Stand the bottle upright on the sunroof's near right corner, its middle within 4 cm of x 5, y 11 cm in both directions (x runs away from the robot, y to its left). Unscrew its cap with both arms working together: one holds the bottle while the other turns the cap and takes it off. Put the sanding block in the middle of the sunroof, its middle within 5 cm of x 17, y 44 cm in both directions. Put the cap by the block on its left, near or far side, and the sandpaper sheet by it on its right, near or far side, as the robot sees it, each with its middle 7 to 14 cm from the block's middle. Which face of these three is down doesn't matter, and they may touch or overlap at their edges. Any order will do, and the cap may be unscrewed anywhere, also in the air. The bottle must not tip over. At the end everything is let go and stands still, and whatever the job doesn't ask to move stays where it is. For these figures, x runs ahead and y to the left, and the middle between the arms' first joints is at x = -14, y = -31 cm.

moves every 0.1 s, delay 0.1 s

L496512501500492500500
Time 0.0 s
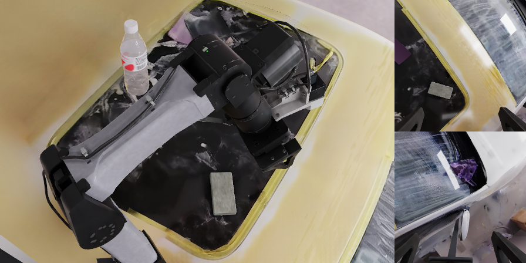C551 R597645195543588519537502407092 L535645359544588519540500408092

L493525503501484501500
L489534504502477500500
L489528506504473498500
L491524510506471495500
L492523512507469495500
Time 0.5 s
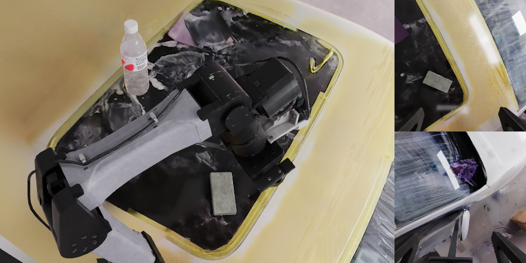C551 R597645195543588519537502407092 L531660359533591526558502419092

L492526512506469496495
L492526513506468496495
L491526513506468496495
L490526513506468496500
L489526512506468496500
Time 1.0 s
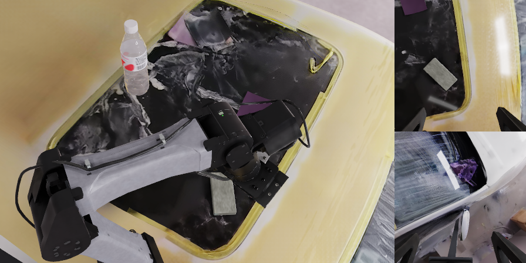C551 R597645195543588519537502407092 L527674360520591536580507440087

L489527513506468496500
L489528513506468497500
L490531513506469498500
L493521511505477498500
L494520511505479499495
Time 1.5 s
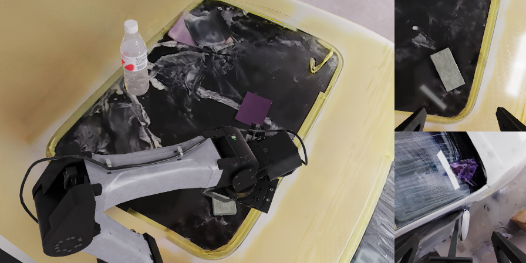C551 R597645195543588519537502407092 L522687363505590544595509471086

L494517511505480499495
L493520511504481500500
L492515508503485501500
L493511508503487501500
L494509509503488501500
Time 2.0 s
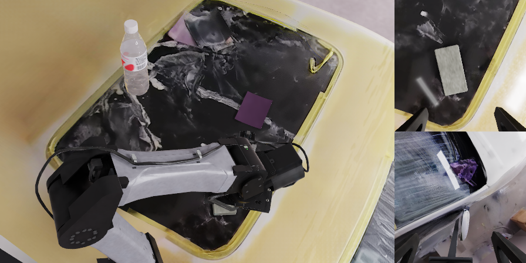C551 R597645195543588519537502407092 L522694366497589545599507492082

L492511509503489502500
L491511509503489502500
L490510509503490503500
L490509509503490503500
L490509509503491503500
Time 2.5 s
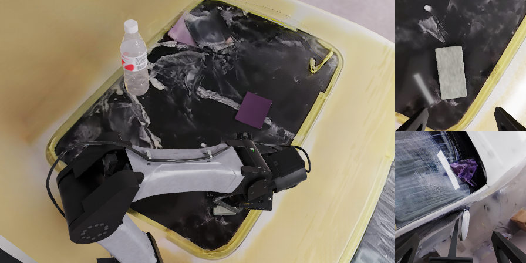C551 R597645195543588519537502407092 L522698367493589545600507501082

L489508507502492503500
L490505506502494503500
L490503505502495504500
L491502504502496504500
L490502504502497504500
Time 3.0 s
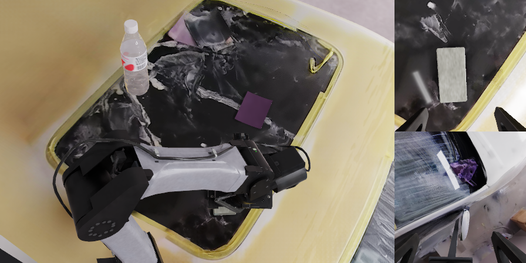C551 R597645195543588519537502407092 L521700368491589545600507506082

L491501504502497504500
L492501503502498503500
L494501502501498503500
L495501501
L497500500
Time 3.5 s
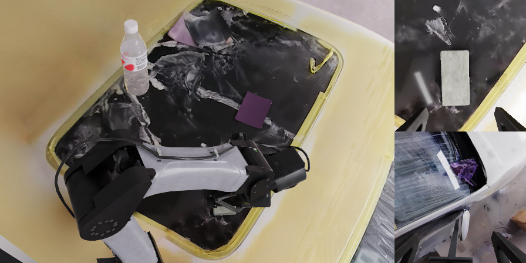C551 R597645195543588519537502407092 L520700369489588547599508509082

L497500499
L498500498
L498500498
L498500498
hold
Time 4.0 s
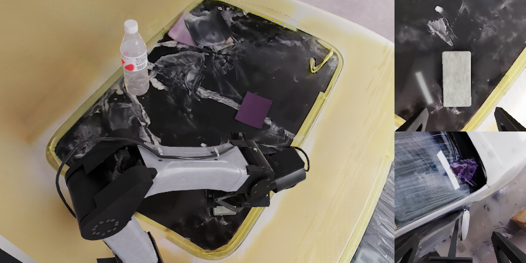C551 R597645195543588519537502407092 L519700370487588547599509509082

hold
hold
hold
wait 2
L499512507
L496525515501500499500
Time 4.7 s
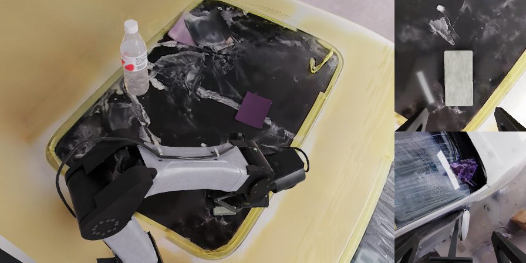C551 R597645195543588519537502407092 L519700370487588546599510510082

L497525515
L501524517501502497500
L507521519502503495500
L507521519502503495500
L507520515501503496500
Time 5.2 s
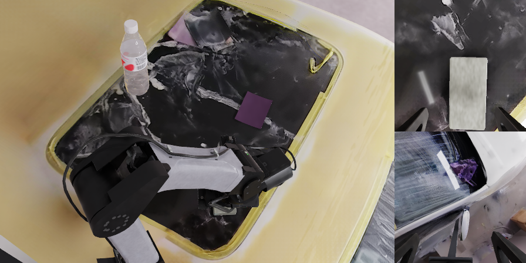C551 R597645195543588519537502407092 L514711375483587545598513513082

L510514512501504496500
L511510510501504495500
L510506507501503496500
L508504504500503496500
L507503503500503497494
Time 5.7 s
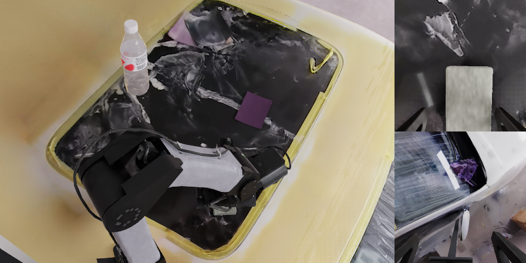C551 R597645195543588519537502407092 L514714377484587546599512512082

L506503502499503497494
L506503502499502497488
L506503501499502497488
L505503501499502497488
L504503500499502498488
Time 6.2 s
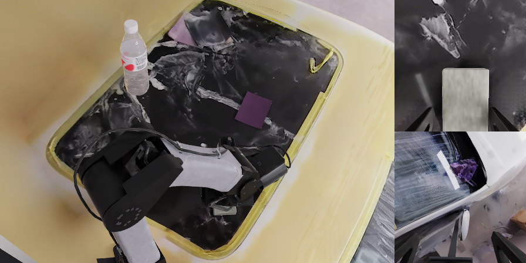C551 R597645195543588519537502407092 L515714378486587547599510511065

L502502500500501499488
L502500500500500500488
L500500500500500500488
L500500500500500501488
L500500500500500501494
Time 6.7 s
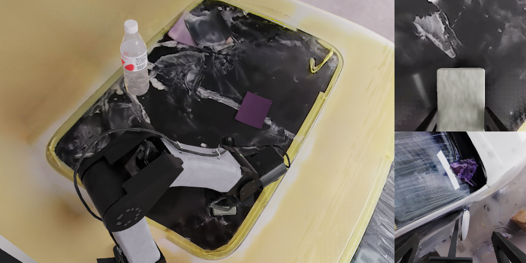C551 R597645195543588519537502407092 L516715378488588546599509510052

L500500500500500501494
L501487498500500500494
L502473497500500501504
L502463514500502500500
L500457531500504499500
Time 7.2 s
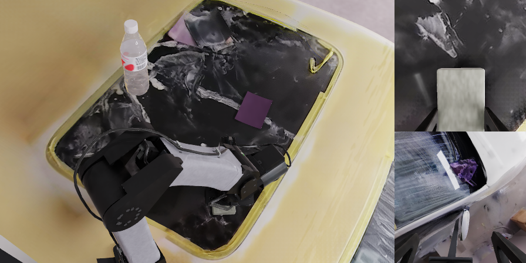C551 R597645195543588519537502407092 L517712378486588545599511509052

L496464542500506498500
L493474544500508499500
L496482541499511500500
L502487530499510500500
L505489534500510499500
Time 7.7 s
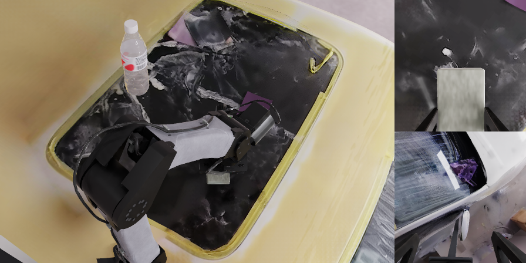C551 R597645195543588519537502407092 L512704393487589544599511507052

L506488539501510498500
L505486549502509497500
L507486540503508496500
L508485540503509496500
L507485542502509496500
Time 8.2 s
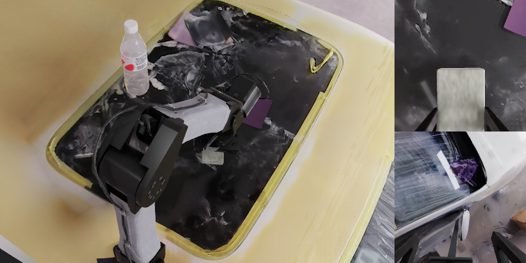C551 R597645195543588519537502407092 L510704406489590542599512499052

L505485550502509496500
L504486540503508497500
L504487537502508497500
L505487540502509497500
L503485549502509497500
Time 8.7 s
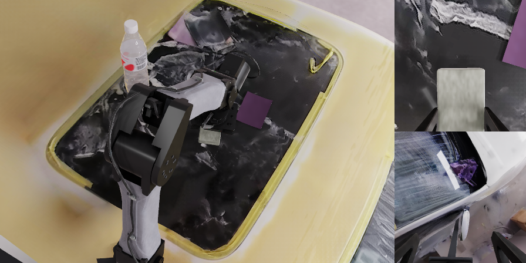C551 R597645195543588519537502407092 L509703420493591541599511491052

L501488537501507498500
L500489534500507498500
L501491534499508499500
L500491542499508498500
L500492533500507498500
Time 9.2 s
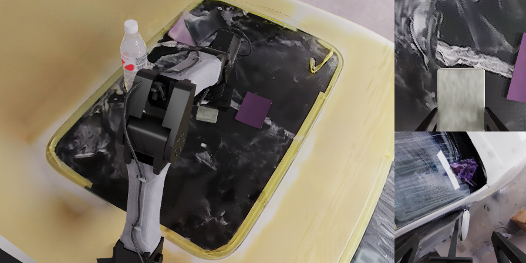C551 R597645195543588519537502407092 L508701439497591542598511485052

L499498526499507498500
L501503520499506499500
L502506522500506498500
L501505521500505498500
L501500517501504498500
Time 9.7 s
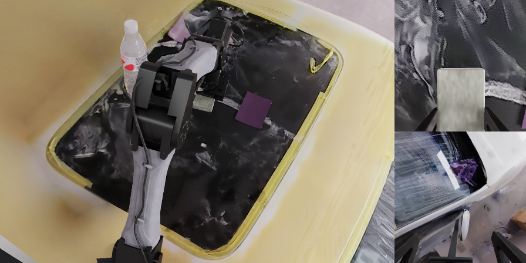C551 R597645195543588519537502407092 L506706447498592539597511479052

L503498514502503497500
L504498509502502497500
L504500507502502497500
L504502508503501497500
L503503508503501497500
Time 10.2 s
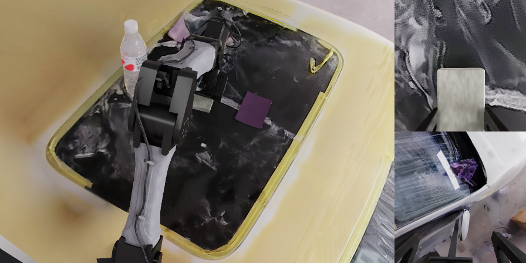C551 R597645195543588519537502407092 L506707449499592539597511477052

L503506508503501497500
L502507507502501497500
L502505507502500497500
L503502507502500497500
L503502506502500497500
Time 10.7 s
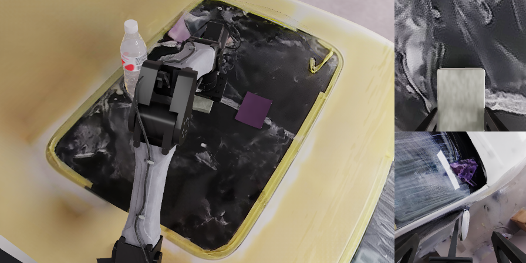C551 R597645195543588519537502407092 L506709449499592540597511477052

L503502506502500498500
L503502506502500498500
L502502504
L502501503
L502501503
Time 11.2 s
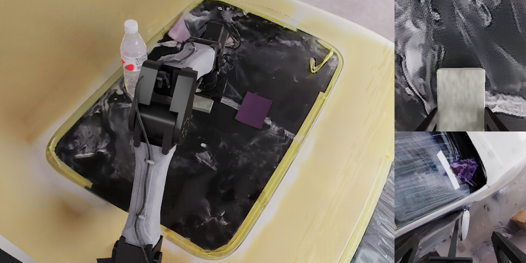C551 R597645195543588519537502407092 L506709450500592540597510477052

L502501503
L502501503
L501499502501500499524
L501497502501500499524
L501493499500500499515
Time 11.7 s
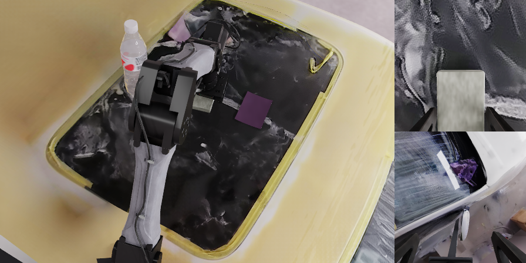C551 R597645195543588519537502407092 L507709451501591541597510477068

L499488495
L499478492
L499467489
L498459487
L499450487
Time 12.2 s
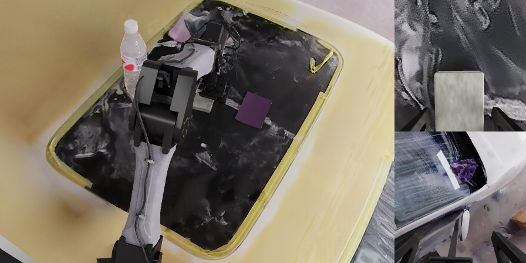C551 R597645195543588519537502407092 L507709450501592540597509476075

L513446483502501500500
L526446478503503500500
L527451477503503501500
L535460476503504501509
L536467476503503502509
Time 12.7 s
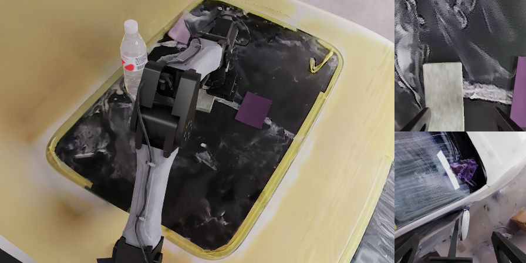C551 R597645195543588519537502407092 L513704446503592539596508472077

L530469479503502502500
L531472478503502503507
L529473480503501503507
L526475481503501503500
L517475486503499502500
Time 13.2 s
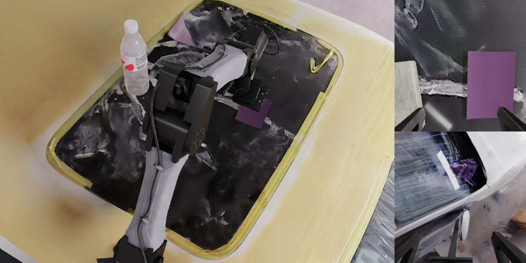C551 R597645195543588519537502407092 L530703439506592539593509465089

L513477488503499503500
L510478490503499503500
L510479491503499503500
L512481490502499503500
L510482491502499503500
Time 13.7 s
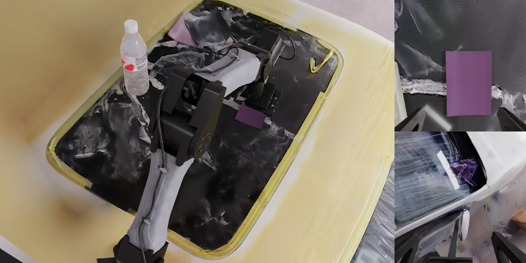C551 R597645195543588519537502407092 L535703436506592540592510463089

L507484492501499503500
L504487491500499504500
L504489491500499504500
L505490491500499504500
L504491491500499504500
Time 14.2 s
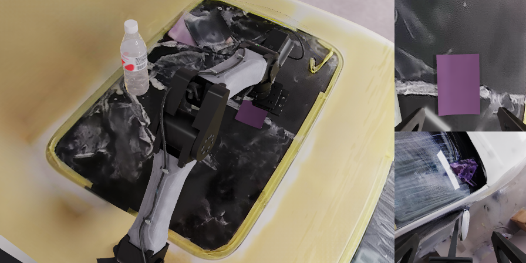C551 R597645195543588519537502407092 L540701435508591541592509462089

L501491492500499504500
L498490494500498504500
L497489494500498504500
L497489494500498504500
L497489494500498504500
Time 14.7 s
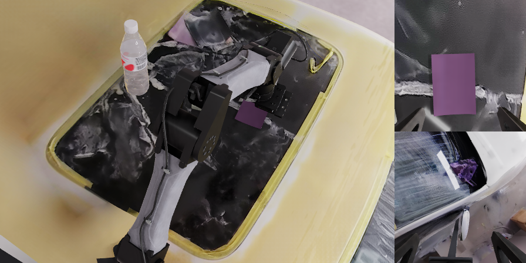C551 R597645195543588519537502407092 L541701435507591541592510462089

L497491495500499504500
L497494495500499503500
L496496496
L497497498
L499496499
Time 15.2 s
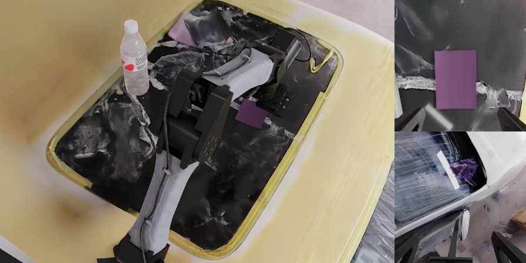C551 R597645195543588519537502407092 L540700433503591540592513463089

L501496500
L501496500
L501496500
L501496500
L501496501
L501496501
L501496500
L501496501
L501496500
L501496500
L501497500
L501497500
hold
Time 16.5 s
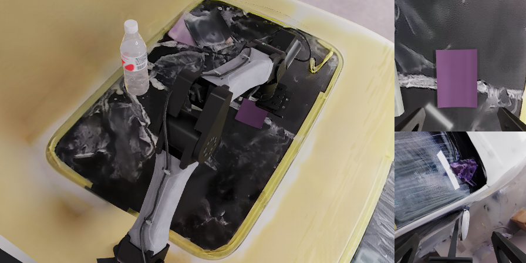C551 R597645195543588519537502407092 L540699433503591541592513463089

hold
hold
hold
L500514507
L499523513
L498530516
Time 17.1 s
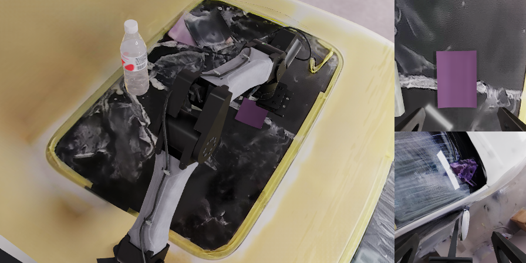C551 R597645195543588519537502407092 L540699434504591542592513463089

L498530512
L495538512496500502500
L493543511495500503500
L493544512494500503500
L494541511495501503500
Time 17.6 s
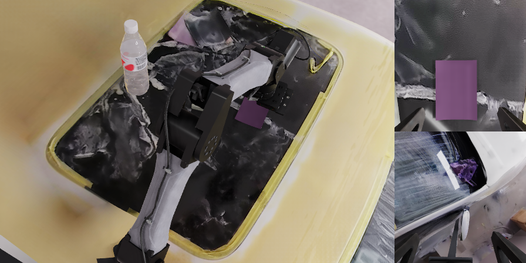C551 R597645195543588519537502407092 L541702438505589544593512464089

L495536509495501502500
L496532509496501502500
L496531509496501502500
L495532509496501502500
L495532510496501502500
